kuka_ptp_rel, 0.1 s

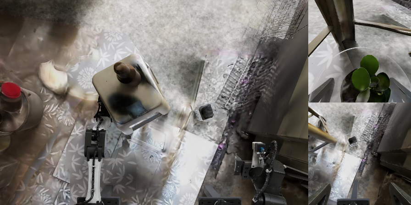R joints -12 78 99 -85 -5 -11, 276 -347 149, 45 -1 -89, -1 -100 0, 94. L joints -2 181 112 31 39 24, 586 177 -372, 59 -65 -48, -72 -69 3, 88. Camera 433 17 1220, 6 1 -100, 0 -100 -1

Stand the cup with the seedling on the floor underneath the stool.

L: PTP_REL {A1 -0.02, A2 -0.07, A3 -0.17, A4 0.20, A5 -0.04, A6 -0.04}
L: GRIP(77.4)
